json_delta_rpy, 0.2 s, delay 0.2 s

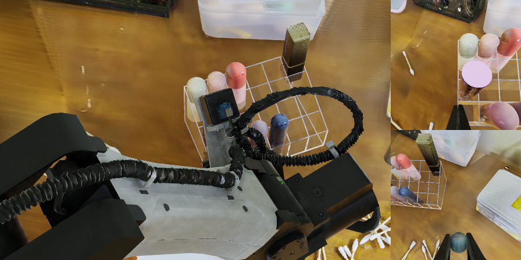R 432 -165 101, 55 55 -63, 67 -74 -5, 20. L 373 37 45, 68 49 -55, 58 -82 -1, 1. Camera -14 -44 765, 50 13 -86, 25 -97 0

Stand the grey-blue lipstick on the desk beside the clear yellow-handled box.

{"right": {"position": {"x": 1.0, "y": -14.4, "z": -6.7}, "rotation": {"roll": 0.6, "pitch": 1.3, "yaw": -6.9}, "grip": 0.09}, "left": {"grip": 0.00}}
